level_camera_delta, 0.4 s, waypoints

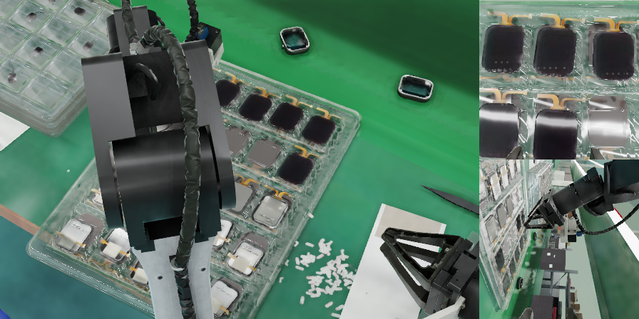R 161 742 434, -78 4 63, -8 -100 -4, 24. L -58 820 660, 26 82 51, 89 1 -46, 46. Camera 864, 0 81 59, 100 0 0

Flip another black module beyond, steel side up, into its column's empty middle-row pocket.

R500501501500499500501 L500505509500501500501
